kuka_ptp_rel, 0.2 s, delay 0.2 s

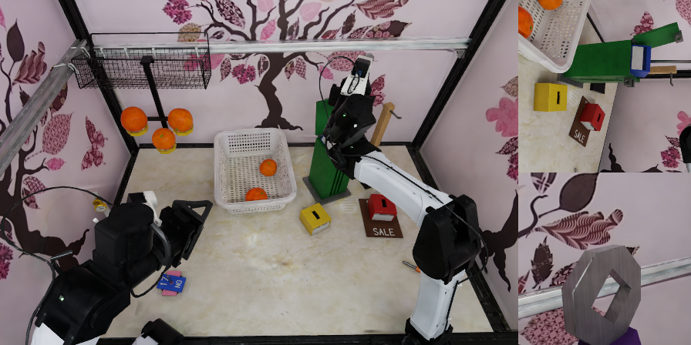R joints 26 109 98 36 52 -17, 525 -185 460, 86 -45 26, -45 -89 -5, 24. L joints -31 39 69 -54 0 -78, 180 189 369, 77 -48 -42, 23 -39 89, 61. Camera -139 77 873, 65 -1 -76, -2 -100 -1

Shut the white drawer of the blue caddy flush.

R: PTP_REL {A1 -0.05, A2 -0.06, A3 0.27, A4 -0.76, A5 0.09, A6 0.39}
R: GRIP(0.0)
L: GRIP(60.3)
